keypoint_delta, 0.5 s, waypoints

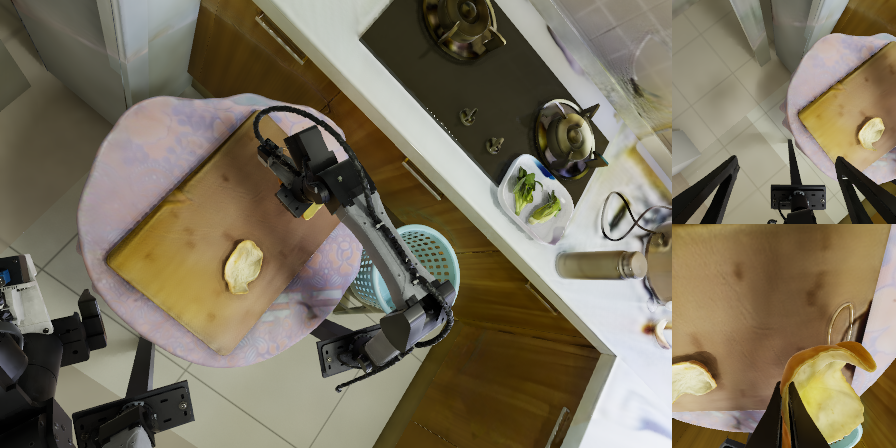R 244 862 116, -8 100 5, 70 2 72, 7. L -136 656 -76, -8 89 45, 98 -1 19, 93. Camera 969, 38 92 5, 93 -38 0

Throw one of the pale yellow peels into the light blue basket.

R560480468503500511497500497
